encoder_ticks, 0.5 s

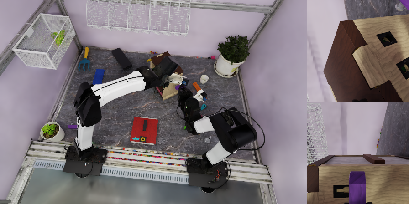R joints 29 93 21 66 16 90, 374 -151 148, 97 21 -9, -8 -7 -99, 13. L joints -51 113 103 -32 -27 68, 403 -65 229, 76 -23 -61, -58 18 -79, 0. Camera -160 -30 888, 50 3 -87, 10 -100 2
2382,3105,2286,2801,2229,3069,13,1473,3330,3215,1680,1741,2824,0

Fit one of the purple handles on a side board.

2437,3154,2291,2909,2299,3090,0,1473,3330,3215,1680,1741,2824,0
